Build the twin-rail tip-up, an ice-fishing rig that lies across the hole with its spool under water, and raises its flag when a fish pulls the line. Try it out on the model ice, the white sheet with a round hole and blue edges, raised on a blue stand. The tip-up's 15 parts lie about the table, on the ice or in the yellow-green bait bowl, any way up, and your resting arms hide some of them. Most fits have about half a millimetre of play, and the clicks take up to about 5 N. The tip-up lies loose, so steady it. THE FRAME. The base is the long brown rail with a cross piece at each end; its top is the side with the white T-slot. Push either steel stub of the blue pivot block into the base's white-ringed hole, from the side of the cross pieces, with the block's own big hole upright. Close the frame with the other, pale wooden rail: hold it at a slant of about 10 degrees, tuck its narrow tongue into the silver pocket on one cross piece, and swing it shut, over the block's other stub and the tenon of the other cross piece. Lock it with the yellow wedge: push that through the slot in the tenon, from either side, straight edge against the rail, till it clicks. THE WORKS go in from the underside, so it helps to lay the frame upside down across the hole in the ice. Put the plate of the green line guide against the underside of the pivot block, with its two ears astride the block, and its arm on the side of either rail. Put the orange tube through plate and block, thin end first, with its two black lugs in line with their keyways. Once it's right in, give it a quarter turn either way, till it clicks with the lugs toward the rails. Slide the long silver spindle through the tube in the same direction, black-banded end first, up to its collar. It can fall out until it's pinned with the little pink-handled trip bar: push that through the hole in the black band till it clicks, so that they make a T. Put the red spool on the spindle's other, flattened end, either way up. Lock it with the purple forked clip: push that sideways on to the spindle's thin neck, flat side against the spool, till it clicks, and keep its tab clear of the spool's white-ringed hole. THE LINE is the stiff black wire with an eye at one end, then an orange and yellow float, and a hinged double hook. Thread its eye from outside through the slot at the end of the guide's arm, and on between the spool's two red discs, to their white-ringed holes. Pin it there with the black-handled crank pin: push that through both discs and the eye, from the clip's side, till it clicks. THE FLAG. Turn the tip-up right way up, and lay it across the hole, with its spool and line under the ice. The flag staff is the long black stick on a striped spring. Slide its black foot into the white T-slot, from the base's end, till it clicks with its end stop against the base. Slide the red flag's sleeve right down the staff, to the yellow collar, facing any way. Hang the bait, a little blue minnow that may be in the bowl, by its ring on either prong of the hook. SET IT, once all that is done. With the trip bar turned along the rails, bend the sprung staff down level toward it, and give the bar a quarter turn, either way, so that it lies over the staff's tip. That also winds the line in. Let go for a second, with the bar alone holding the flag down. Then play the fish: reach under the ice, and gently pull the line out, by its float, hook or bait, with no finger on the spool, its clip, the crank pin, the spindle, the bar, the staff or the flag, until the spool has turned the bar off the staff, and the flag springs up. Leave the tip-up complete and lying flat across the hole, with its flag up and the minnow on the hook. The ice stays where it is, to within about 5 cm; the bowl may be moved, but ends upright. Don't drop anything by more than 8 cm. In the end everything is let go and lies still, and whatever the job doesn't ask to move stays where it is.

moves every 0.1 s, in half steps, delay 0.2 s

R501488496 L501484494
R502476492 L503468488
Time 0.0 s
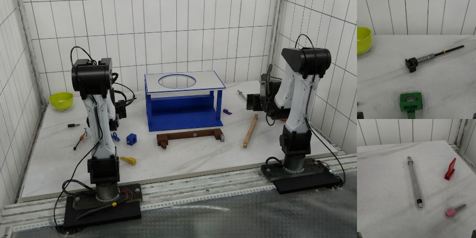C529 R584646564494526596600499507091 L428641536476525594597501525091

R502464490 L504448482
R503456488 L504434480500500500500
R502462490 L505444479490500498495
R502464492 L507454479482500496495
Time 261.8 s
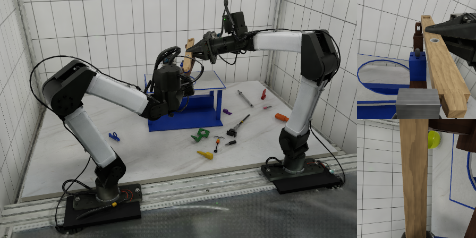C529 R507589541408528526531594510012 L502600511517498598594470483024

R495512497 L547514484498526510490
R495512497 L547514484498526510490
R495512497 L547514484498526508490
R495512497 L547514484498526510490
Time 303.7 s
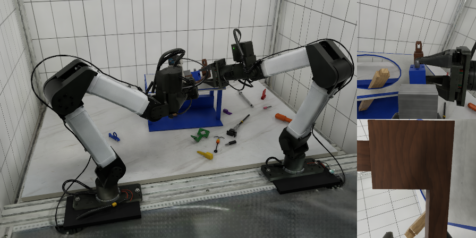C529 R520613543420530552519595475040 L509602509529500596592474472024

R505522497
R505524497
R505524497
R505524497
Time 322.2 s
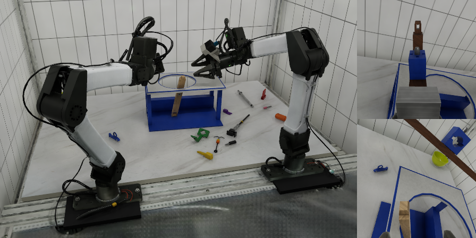C529 R512606540404529497483454587045 L473594528497520598596472509024

R498522498490494498500
R499524496488494497500
R499522496488494497500
R499522496488494497500
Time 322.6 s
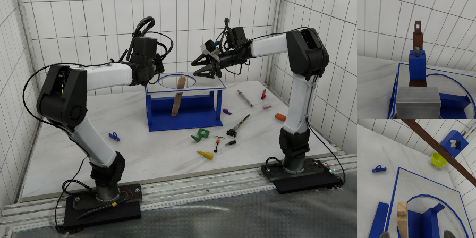C529 R512606541404529497483452586045 L473594528497520598596472509024

R499524496488496497500
R498524498488496497500
R499524496488496497500
R499524496488496497500
R499524496488496497500
R499524496488496497500
R499524496486496497500
R499526496486496497500
R499526496486496497500
R499526496486496497500
R499526496486496497500
R499526496486496497500
R501524496488496497500
R501518496490496498500
R503512495492498498500
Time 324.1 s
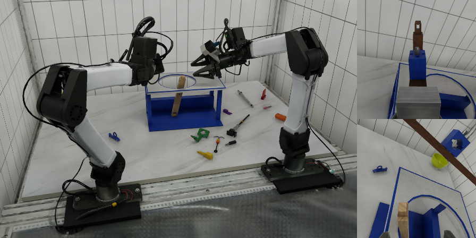C529 R512607541404529496482453586045 L473594528497520598596472509024

R503508495494498499500
R503508497494498499500
R503508497495500497500
R503508497495500497500
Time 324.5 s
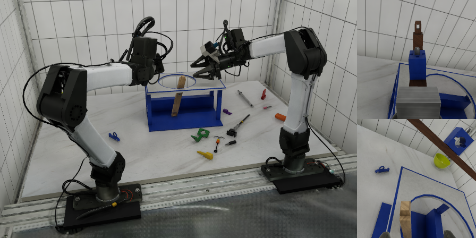C529 R512607540404528495482454587045 L473594528497520598596472509024

R503508497
R502508498
R500506498
R500506498
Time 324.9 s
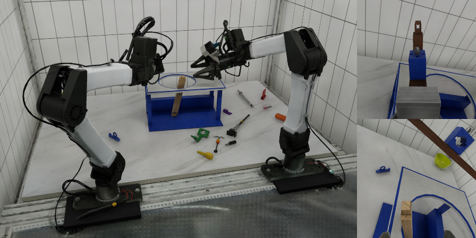C529 R512608540404529494481455587045 L473594528497520598596472509024

R502506498
R502506498
R502506498
R500506498
R492516498
R484526498
R478536499
R474542498
R468540495
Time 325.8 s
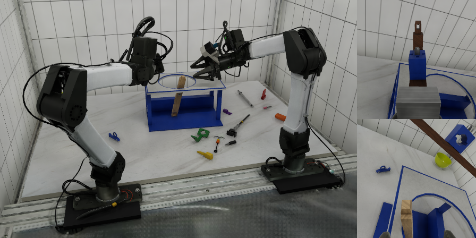C529 R511609541404529494481456588045 L473594528497520598596472509024

R466532498
R473522502
R477520503
R479520501
